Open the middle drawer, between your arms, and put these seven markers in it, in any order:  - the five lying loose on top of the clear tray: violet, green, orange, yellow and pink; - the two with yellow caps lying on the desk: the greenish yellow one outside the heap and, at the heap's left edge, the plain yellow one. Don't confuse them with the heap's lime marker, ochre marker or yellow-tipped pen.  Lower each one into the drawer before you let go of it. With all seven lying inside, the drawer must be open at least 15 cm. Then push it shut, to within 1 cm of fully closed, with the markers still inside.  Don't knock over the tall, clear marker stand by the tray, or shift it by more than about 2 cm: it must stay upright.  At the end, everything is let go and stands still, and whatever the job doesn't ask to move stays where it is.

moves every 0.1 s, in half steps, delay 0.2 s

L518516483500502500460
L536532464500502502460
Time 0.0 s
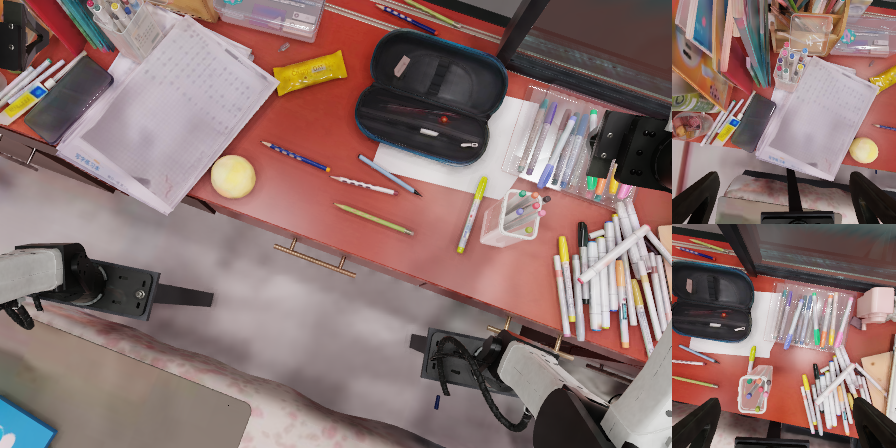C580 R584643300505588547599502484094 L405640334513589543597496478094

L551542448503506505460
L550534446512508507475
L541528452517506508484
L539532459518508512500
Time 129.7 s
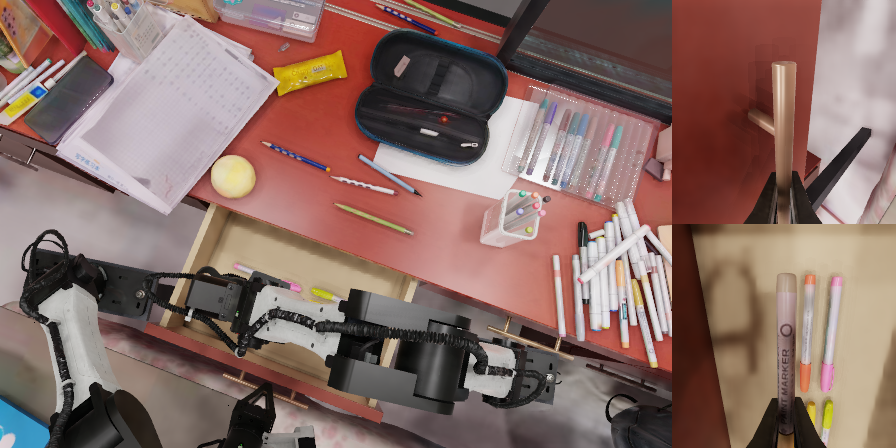C580 R467736254485599504534501594011 L472741220521573566474569432009

R480534501504500509490
R482534501504500507490
R489534499503500505490
R491526498503500505490
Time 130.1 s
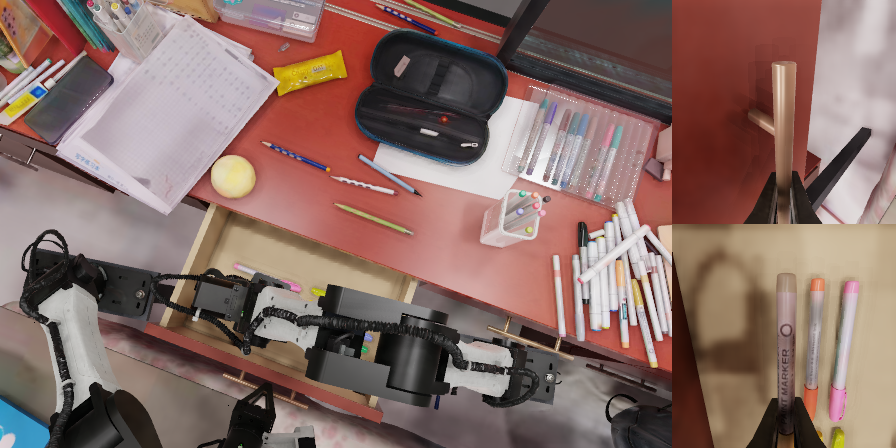C580 R466744254483598505534501594011 L472741220521573566474569432009

R491520498503500505490
R491516498
R493516498
R495518497
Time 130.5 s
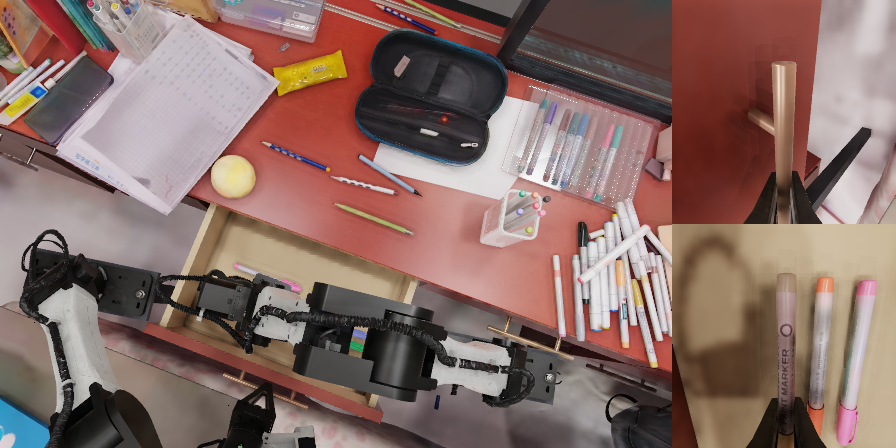C580 R466748255482598505534501594011 L472741220521573566474569432009

R495516497
R495510497
R495506497
R495502497
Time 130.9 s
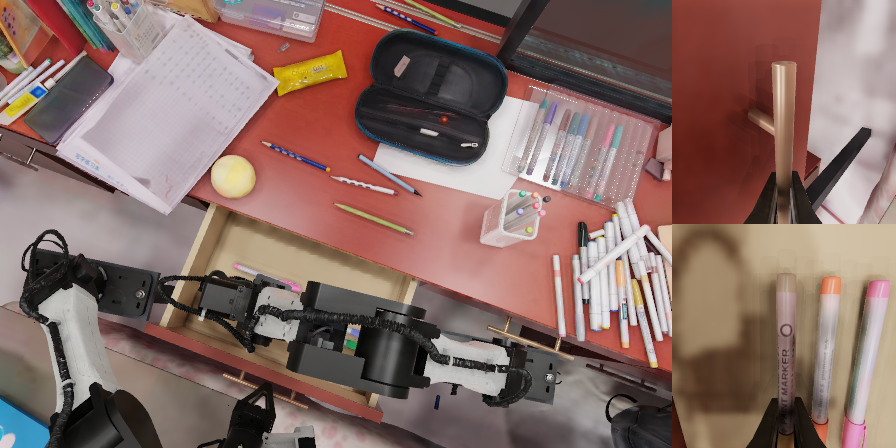C580 R466751255482598505534501594011 L472741220521573566474569432009

R495500497
hold
hold
hold
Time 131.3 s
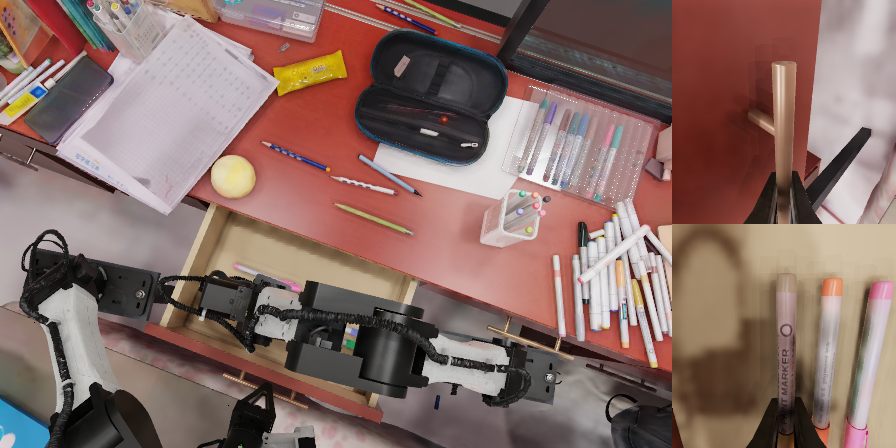C580 R465751255481598505534501594011 L472741220521573566474569432009

hold
hold
hold
R500498502500500500514
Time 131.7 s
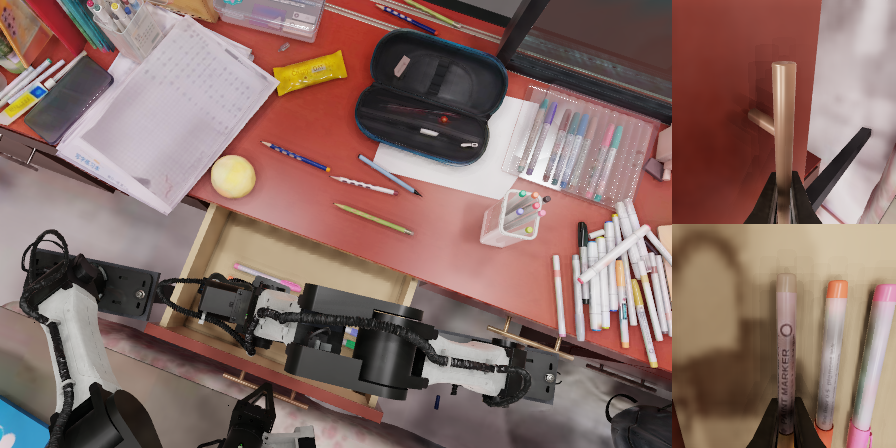C580 R465751254481598506534501594011 L472741220521573566474569432009

R500498502500500500514
R500478500500500500512
R502458500
R506410500
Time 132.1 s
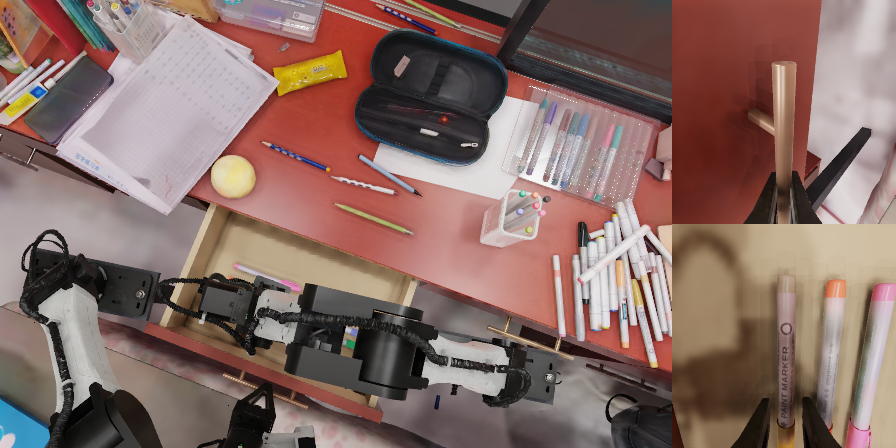C580 R465751254481598507534500594023 L472741220521573566474569432009

R506360500
R520326499
R539320498
R577338495
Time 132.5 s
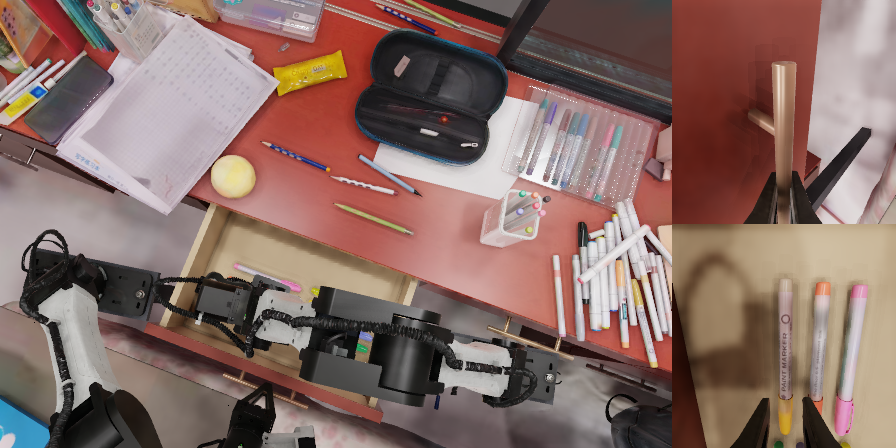C580 R464737254478597507534501594023 L472741220521573566474569432009

R609360490497500488500
R631376487497500486500
R634380490497500486500
R635380494497500488500
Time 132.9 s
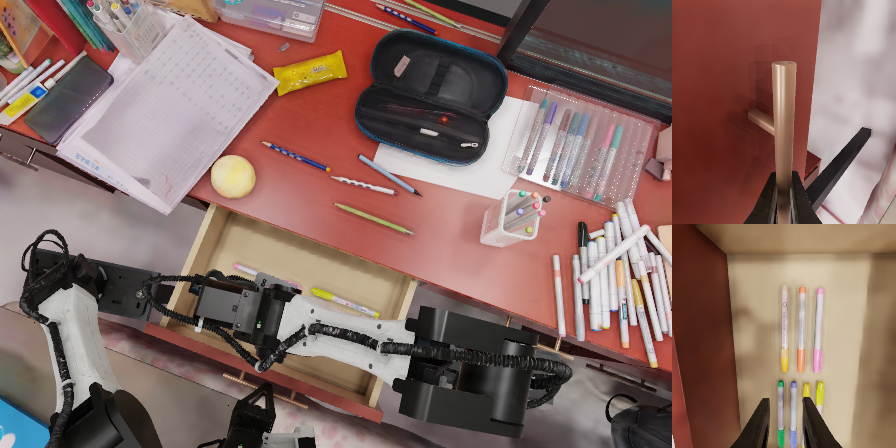C580 R473713253475597508534501594023 L472741220521573566474569432009

R635382494497498488500
R638384489497496488500
R643388486495496487500
R634398484495496487500
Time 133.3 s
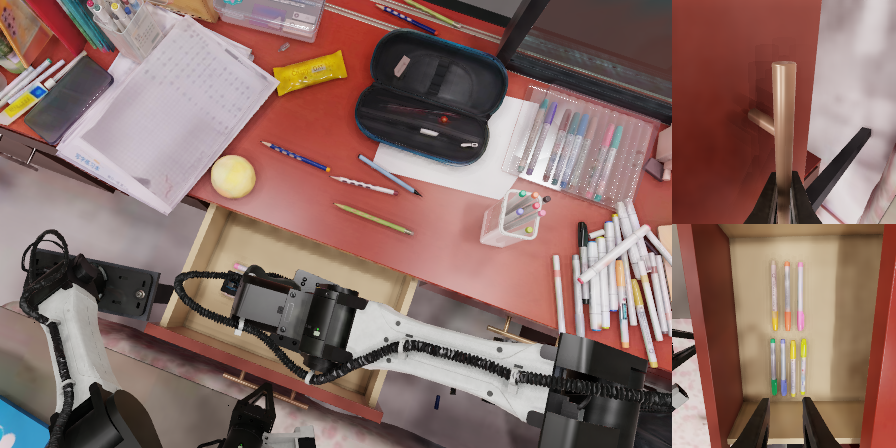C580 R491692253475596510535500594023 L472741220521573566474569432009

R622402483495496487500
R581428485494494491500
R552454487494494493500
R532476490495496495500
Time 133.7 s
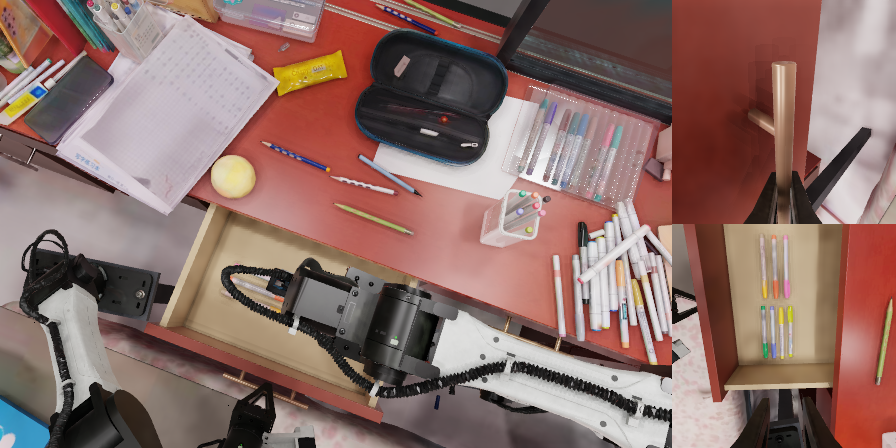C580 R505680252478597510536499593023 L472741220521573566474569432009

R522480490495496497500
R517478494
R513478495
R509478496
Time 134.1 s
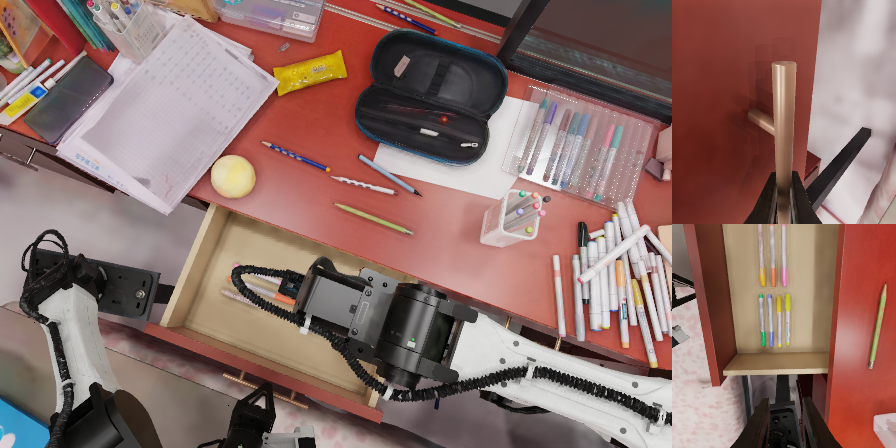C580 R507680252481598509535498594023 L472741220521573566474569432009

R505484495
R503490495
R501498496
hold
